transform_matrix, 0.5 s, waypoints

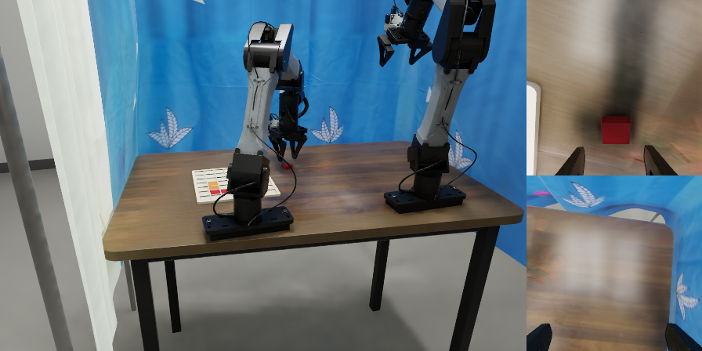R 268 -278 318, 46 -2 -89, 0 -100 2, 92. L 328 26 37, -2 1 -100, 26 -97 -1, 49. Camera -798 414 482, 89 -24 -39, -27 -96 0
right matrix: 0.888 -0.003 0.461 0.268 0.007 -1.000 -0.021 -0.278 0.461 0.022 -0.887 0.318; gripper: 0.092
left matrix: 0.965 0.261 -0.018 0.328 0.261 -0.965 0.005 0.026 -0.016 -0.010 -1.000 0.037; gripper: 0.049

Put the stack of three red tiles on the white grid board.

right matrix: 0.887 -0.003 0.461 0.268 0.007 -1.000 -0.021 -0.278 0.461 0.022 -0.887 0.318
left matrix: 0.966 0.259 -0.025 0.327 0.259 -0.966 0.009 0.026 -0.022 -0.015 -1.000 0.011; gripper: 0.050
